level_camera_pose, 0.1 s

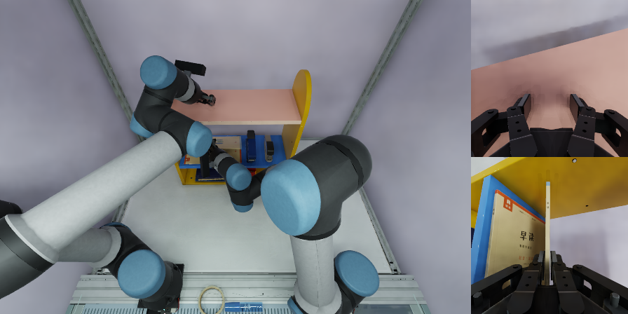R -126 663 603, -48 38 80, 0 -90 43, 7. L -121 460 651, 23 73 64, 94 0 -34, 50. Camera 898, -1 77 64, 100 1 0
R469666401452538580500410543007 L470615413523573564594500466050

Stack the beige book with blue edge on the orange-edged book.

R469671400452540578500411546024 L470617413522574563594500466050
